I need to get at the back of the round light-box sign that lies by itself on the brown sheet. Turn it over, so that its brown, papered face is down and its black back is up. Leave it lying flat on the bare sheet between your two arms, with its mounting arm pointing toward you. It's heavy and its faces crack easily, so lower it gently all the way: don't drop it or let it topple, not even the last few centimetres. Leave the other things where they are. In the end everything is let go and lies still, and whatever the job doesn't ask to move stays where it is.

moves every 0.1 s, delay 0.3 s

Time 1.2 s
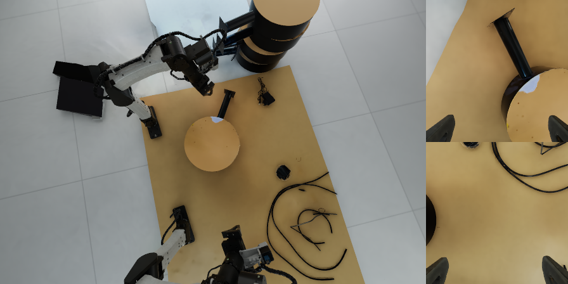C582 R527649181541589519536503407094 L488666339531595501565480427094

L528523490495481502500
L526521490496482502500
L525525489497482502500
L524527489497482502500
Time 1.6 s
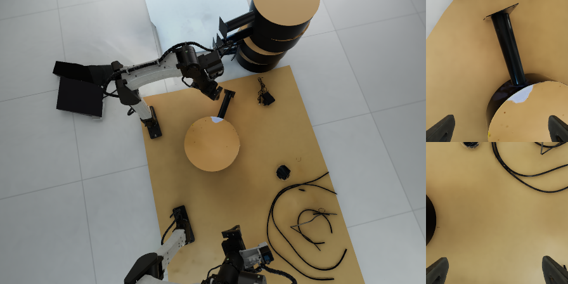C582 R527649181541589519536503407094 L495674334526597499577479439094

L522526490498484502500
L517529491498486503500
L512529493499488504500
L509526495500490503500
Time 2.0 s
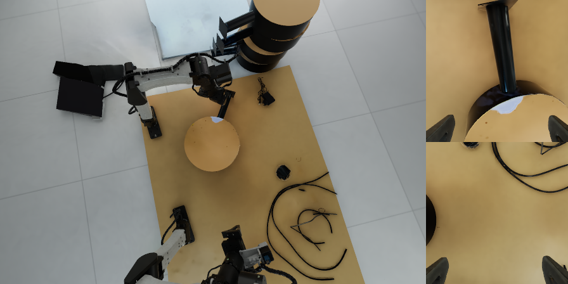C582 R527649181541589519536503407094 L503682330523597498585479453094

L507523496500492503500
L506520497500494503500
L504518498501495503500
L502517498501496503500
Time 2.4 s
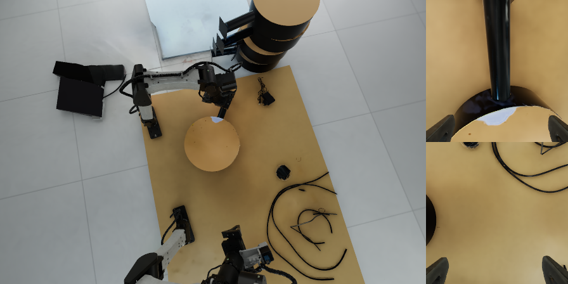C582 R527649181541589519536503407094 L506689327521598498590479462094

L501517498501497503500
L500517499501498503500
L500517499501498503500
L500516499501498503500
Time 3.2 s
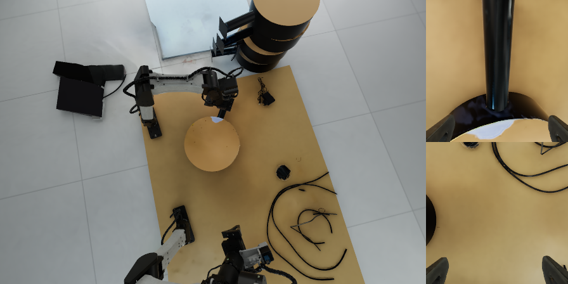C582 R527649181541589519536503407094 L509695326521598498592479467094

L497509500501499503500
L497508500501499503500
L497508500501499503500
L498505500
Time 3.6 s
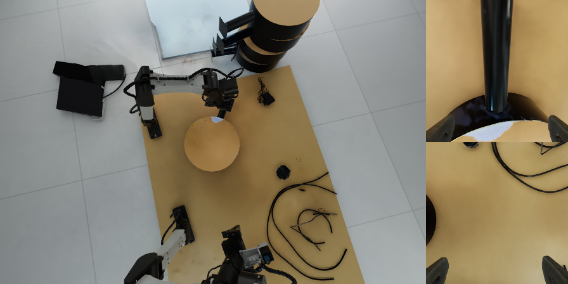C582 R527649181541589519536503407094 L509695326521598498592479467094

L498503500
hold
hold
hold
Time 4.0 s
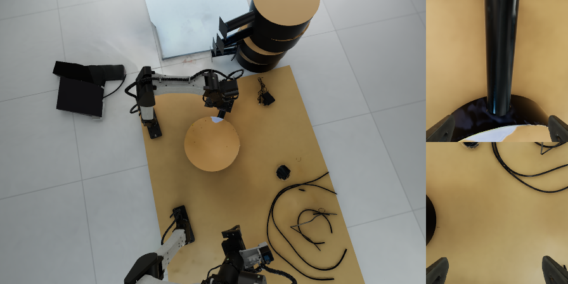C582 R527649181541589519536503407094 L509697326519598499593482468094

hold
L501503499
L502507499
L505518499
L508528500
L508523500
L509522501500501499484
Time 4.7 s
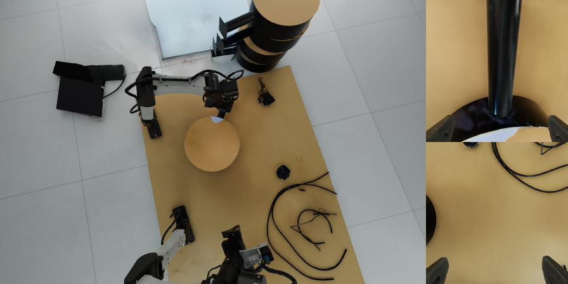C582 R527649181541589519536503407094 L508698326519598500593482468094

L511517501501501497484
L511518501501501497492
L509518500
L509516500
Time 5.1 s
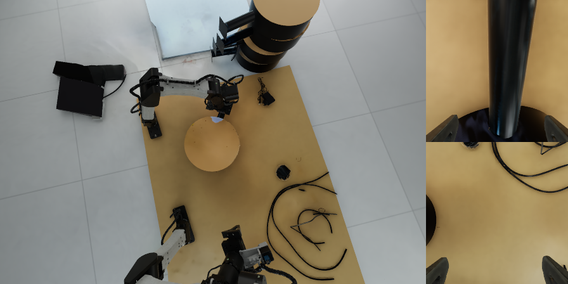C582 R527649181541589519536503407094 L509706325516599499593484468083

L508511501
L507509501500500498495
L506508501500500498495
L505509501
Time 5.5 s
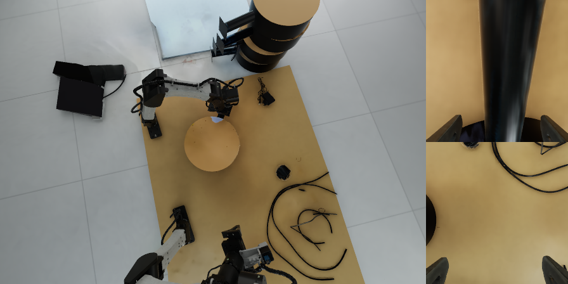C582 R527649181541589519536503407094 L510712325517599500593484467079

L505510500
L505509500
L504506500500500499493
L503503500500500499493
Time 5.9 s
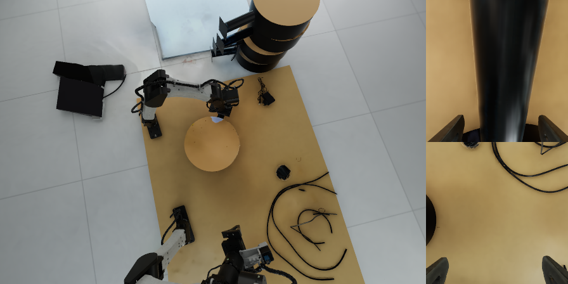C582 R527649181541589519536503407094 L511715325518598500593483467074

L503501500
L502501500
L502501500
L502501500
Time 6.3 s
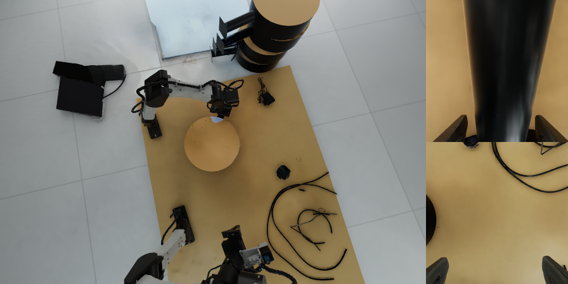C582 R527649181541589519536503407094 L512716325518598500593483467068

L501501500500500500492
L500501500500500500492
hold
hold
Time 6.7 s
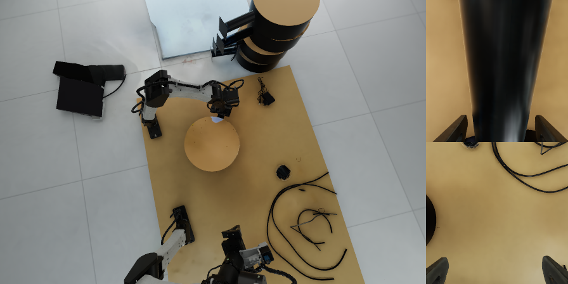C582 R527649181541589519536503407094 L512716325519598500593482468066

hold
hold
L500500500500500500460
L500500500500500500460
L500500500500500500460
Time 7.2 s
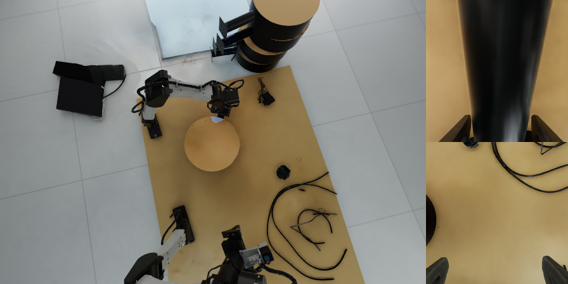C582 R527649181541589519536503407094 L512717325519598500593482467061

L501499500500500500461
L501499500500500500461
L501499500500500500461
hold
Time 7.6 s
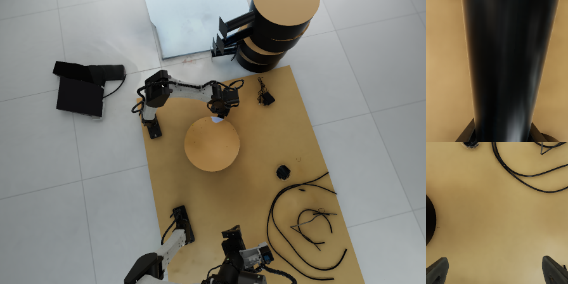C582 R527649181541589519536503407094 L512717326518598500593483467040

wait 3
R501500503501499499500 L501495499501500499490
R502499505 L501491499502500499490
R506497513505497497500 L500478498506500498490
R509496521508495496500 L500466496510500496490
R512495530511492494500 L501452493513501494490
R513494535513490493500 L503438489514501492490
R511494532512491494500 L504432489514501491490
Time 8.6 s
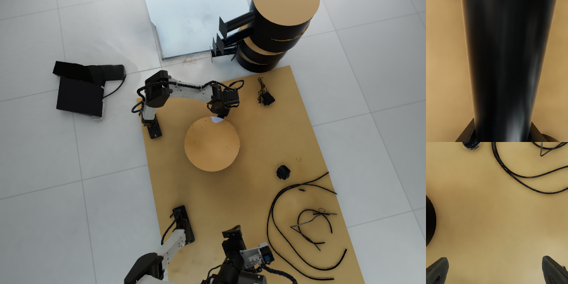C582 R528649182542588520537503407094 L512717326518598503593484466040

R512492533514491493500 L507425485514503490490
R513490535515490492500 L509424482514505489490
R512491533514491493500 L508429483512505489490
R511488533515490492500 L510429479512507489490
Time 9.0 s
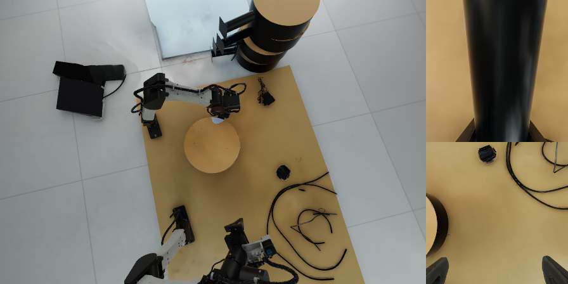C582 R531648189545584530544509411094 L513710324519597515592487463040

R511487533515490491500 L511429476511508488490
R509488530514490492500 L511432476510508489490
R508486530514490492500 L513435473509510489490
R508484530515490491500 L514438471509511489490
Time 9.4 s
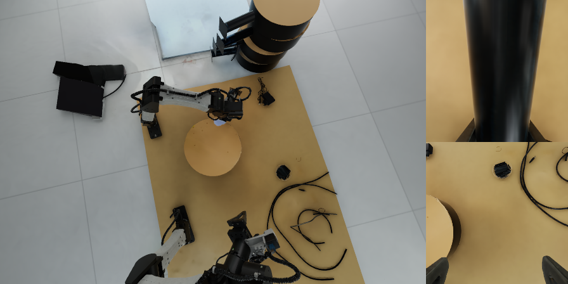C582 R535647196547577543551515415094 L517699319524593526590489457040

R507485528513490492500 L514444472507511490490
R506485527513490492500 L515449470506513491490
R506483527514490491500 L516452468506514491490
R505486525513491493500 L515456470505513492490
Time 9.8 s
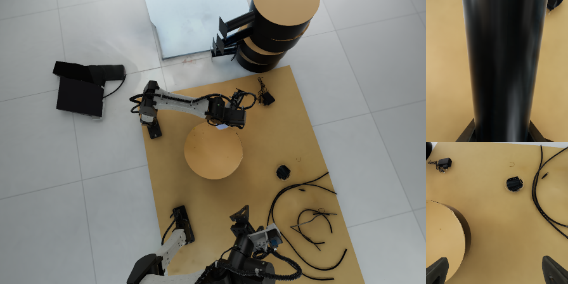C582 R538645203548569553558520421094 L521686311533588535585489448040

R504485525513490493500 L514454466506514491490
R504482526513490492500 L513454462506515490490
R503484524512490492500 L511456465506514490490
R503486524512490493500 L509456462506515490490
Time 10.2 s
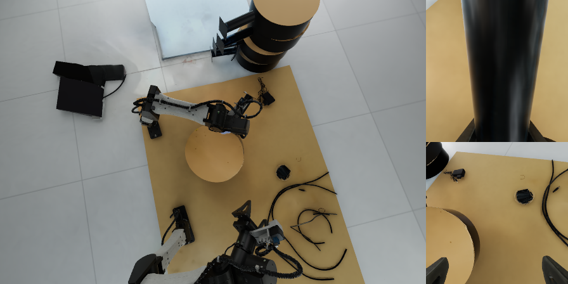C582 R540644208548561563564524427094 L526678304541583537578489438040

R504485524513489492500 L508457459506516490490
R503485523512490493500 L507460462505515491490
R503485524513489493500 L504459459505516490490
R504485525513489492500 L502459456506518489490
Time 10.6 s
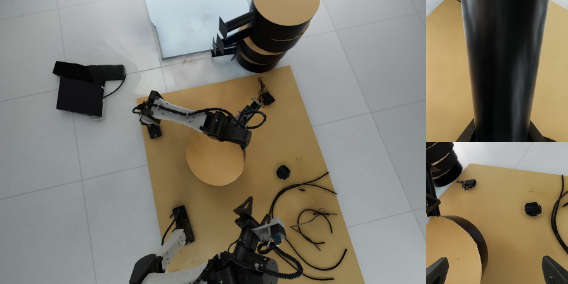C582 R542641212548552571570526434094 L530671294551578537569490428040

R503487523512489493500 L501462459505517490490
R503486523513489493500 L498460455505518489490
R503483523513488492500 L493457451505520488490
R502484522512489492500 L491459454505519489490
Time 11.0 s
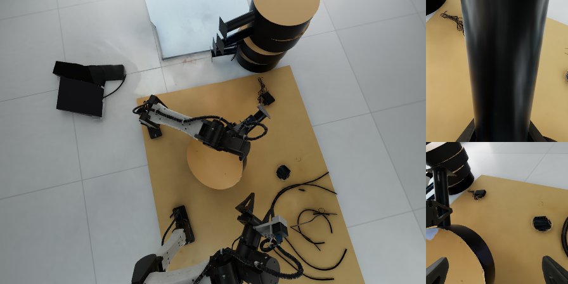C582 R543638217545542578576527441094 L533664285560571536559491420040

R501483523513488492500 L485457452505520488490
R500483523513488492500 L480457452504521488490
R500484521512489492500 L479460457503519489490
R500483522512488492500 L476460457503520489490
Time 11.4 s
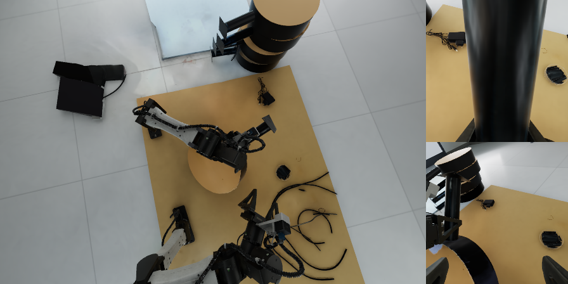C582 R545636222542532585582528450094 L534658274571563531546492412040

R500482522513488491500 L473460456503522488490
R499484520512488492500 L473463461502520489490
R498484520512488492500 L469462460502522488490
R498482521513488491500 L467461461503523488490
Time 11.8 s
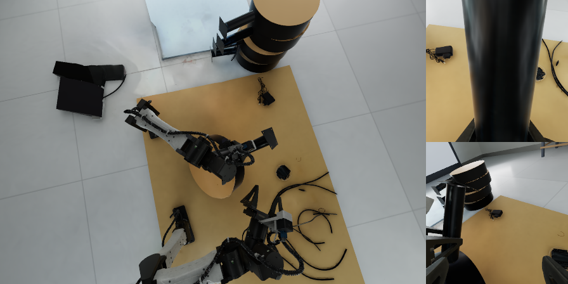C582 R547633226537520591587527459094 L530652263581554524532493406040

R497483519512489492500 L469464467502520489490
R497483520512488492500 L465464467502522488490
R497481521513488491500 L461463468502523487490
R496483518511489492500 L464466475501521489490
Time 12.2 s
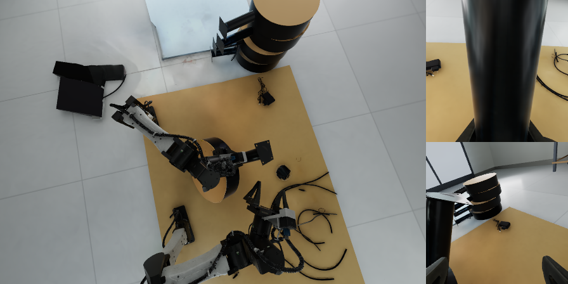C582 R549630231530508595592526469094 L524646254589544513518494402040

R495483519511489491500 L461465475501522488490
R495481519512489491500 L458465476501524486490
R495483517510490492500 L463467482500521487490
R495482518511490492500 L459466483500522486490
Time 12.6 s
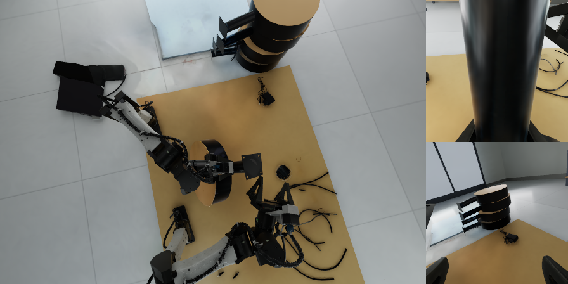C582 R550626237522496597595523479094 L516641246594535501502496400040

R495476518512490490500 L457466485500523484490
R494475515511491490500 L463468490499520486490
R494473515511491490500 L459468493498521485490
R493472515511491490500 L455468496498521483490
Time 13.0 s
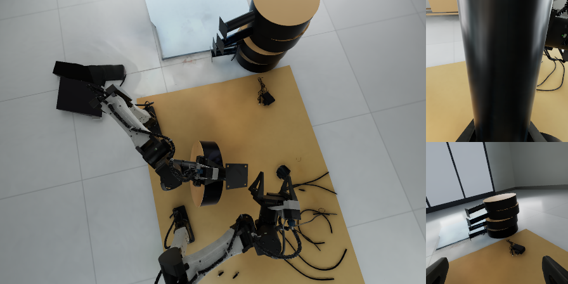C582 R551625242514486598597520489094 L506638242596526486486497401040

R494475514510492491500 L459469498497518484490
R494479515510492492500 L459467501497518484490
R495482515509492493500 L462465502496518484490
R496483514508493494500 L463464505496517484490
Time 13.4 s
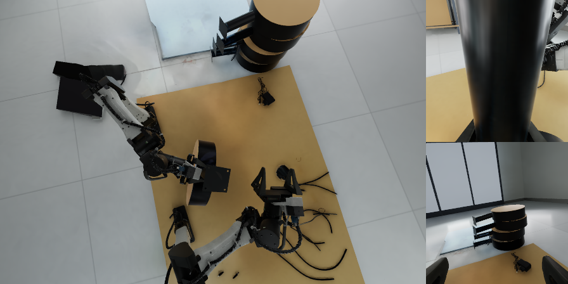C582 R551620246505475597599513498094 L495636241594516471471499404040

R496485512507494495500 L468459505495515485490
R496487510506495496500 L473455504495512486490
R498488508506496497500 L477452506494510486490
R499491508505497498500 L478450508493508486490
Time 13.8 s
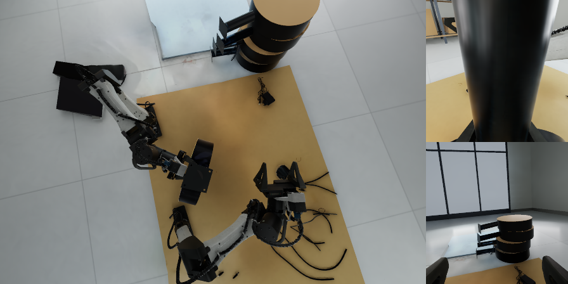C582 R551617250497468595600506505094 L487635241591510459459501409040

R500495507503498500500 L480449510492507487490
R501495506502498500500 L482446510492506487490
R502495506 L484443511491505487490
R502496506502499501500 L485440511490504487490
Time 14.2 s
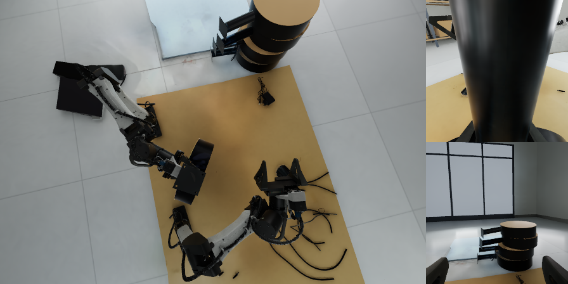C582 R550614252492464593600501509094 L484635240588509453453503412040

R502498506502498501500 L485438512490503487490
R502499506502498502500 L485436512490503487490
R503499506 L486436512490503487490
R503499506 L486436512489503486490
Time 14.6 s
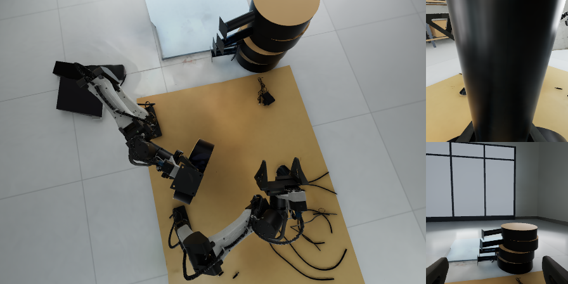C582 R550613252491463592599500510094 L483635240587510451451504413040

R502498505 L486436512488503486490
R502499504 L486436512488503486490
R503500502 L487436512488503486490
R503499501 L487436513488503486490
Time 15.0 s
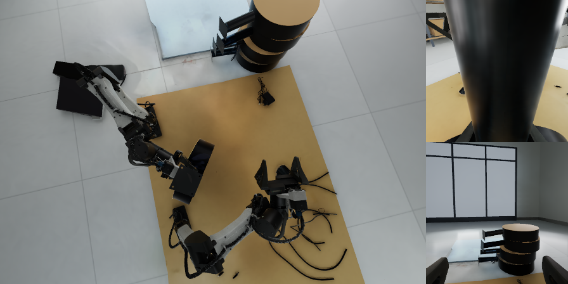C582 R550613253489462592599500512094 L483635240586511451450505414040

R503499500 L488437513488502486490
R502499500 L490438513487500486490
L493438513486499486490
L496439511484498486490
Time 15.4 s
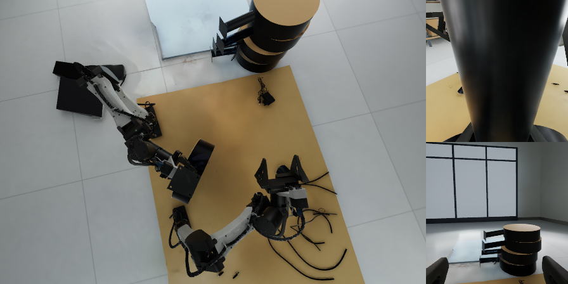C582 R550613254489462592599501512094 L482635239585513449448506415040

L497441508482499486490
L499442506480499486490
L500445504480499487490
L500450502481499488490
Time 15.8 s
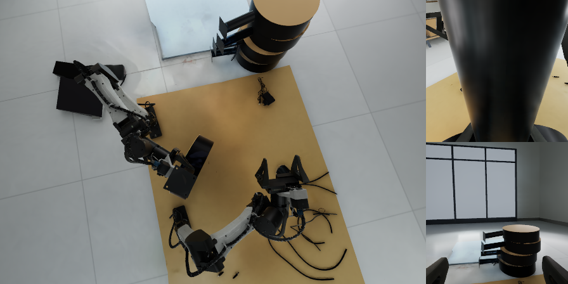C582 R550613254490461592599501512094 L479634241584516448446511417040

L501457500483499489490
L501462500484499490490
L501466501485499491490
L501469500487499491490
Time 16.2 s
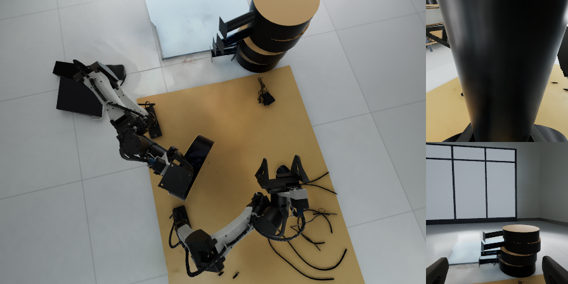C582 R550613254490461592599501512094 L479629242584511447446510416040

L501469500487500491490
L500469500487500491490
L500469499487500491490
L500469498487501491490
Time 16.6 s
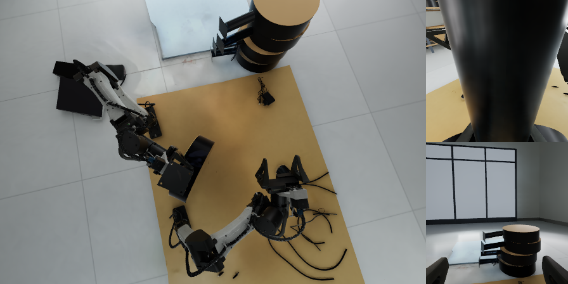C582 R550613254490461592599501512094 L479628242585510448447509415040

L500469499488500491490
L501469499488500491490
L503470500488501491490
L508470502488502491490
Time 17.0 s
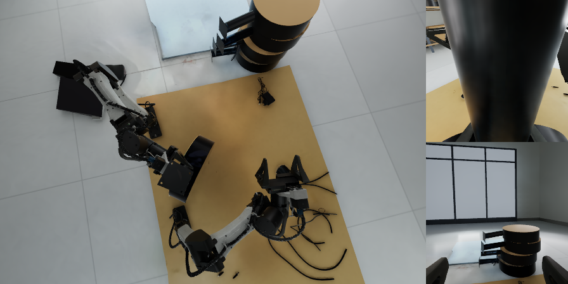C582 R550613254490461592599501512094 L479628242585510448448508415040

L516472504489504491490
L524473506490507491490
R499501500 L533475507491510492490
R499502500 L538477504492513492490
R499502500 L531477496493514492490
R499503500 L530477491493516491490
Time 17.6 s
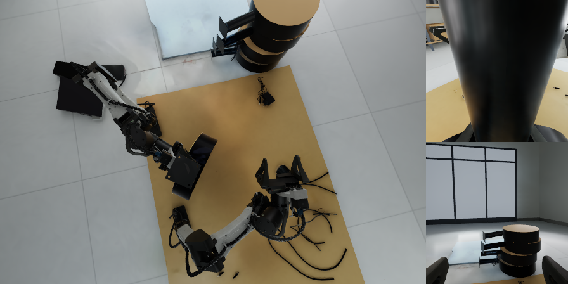C582 R550613254490461592599501512094 L485628247585510448448505415040

R498505499 L530476490493518490490
R498505499 L526473488492519490490
R498507499 L530472493493518489490
R497508499 L533471497493518488490
